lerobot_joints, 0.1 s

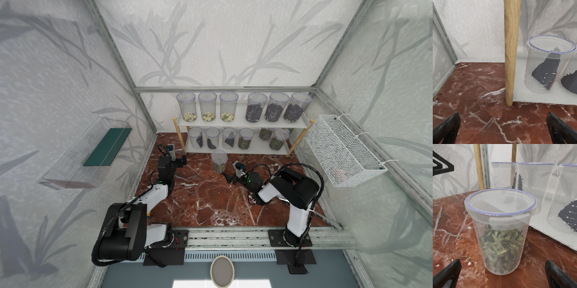R joints 37 114 28 78 -6 -2, 342 -18 94, 72 68 -12, 69 -73 1, 92. L joints -2 77 28 35 -4 -1, 402 300 170, 97 4 -26, 4 -100 0, 93. Camera -53 61 802, 64 0 -77, -1 -100 0
{"right_j1.pos": 37.4, "right_j2.pos": 113.5, "right_j3.pos": 28.1, "right_j4.pos": 78.3, "right_j5.pos": -5.7, "right_j6.pos": -2.3, "right_grip.pos": 99, "left_j1.pos": -2.2, "left_j2.pos": 77.4, "left_j3.pos": 27.8, "left_j4.pos": 35.0, "left_j5.pos": -3.8, "left_j6.pos": -1.0, "left_grip.pos": 100}

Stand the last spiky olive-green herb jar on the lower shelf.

{"right_j1.pos": 37.9, "right_j2.pos": 114.2, "right_j3.pos": 27.7, "right_j4.pos": 78.4, "right_j5.pos": -5.8, "right_j6.pos": -1.5, "right_grip.pos": 100, "left_j1.pos": -2.2, "left_j2.pos": 77.4, "left_j3.pos": 27.8, "left_j4.pos": 35.0, "left_j5.pos": -3.8, "left_j6.pos": -1.0, "left_grip.pos": 100}
